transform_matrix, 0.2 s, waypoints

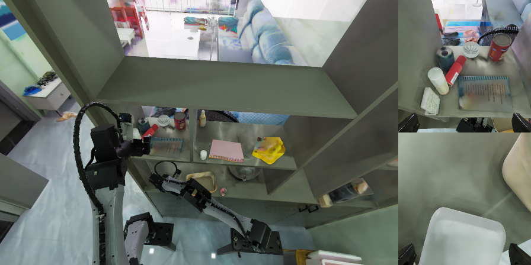R 306 187 38, 38 -18 -91, -45 -90 -1, 93. L 274 276 619, 85 1 -52, 1 -100 0, 93. Camera -81 31 1127, 62 1 -79, 6 -100 3
right matrix: 0.810 -0.445 0.381 0.306 -0.407 -0.895 -0.181 0.187 0.422 -0.008 -0.907 0.038; gripper: 0.093
left matrix: 0.524 0.014 0.852 0.274 0.010 -1.000 0.010 0.276 0.852 0.003 -0.524 0.619; gripper: 0.093

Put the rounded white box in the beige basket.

right matrix: 0.813 -0.446 0.376 0.309 -0.406 -0.895 -0.185 0.186 0.419 -0.002 -0.908 0.038
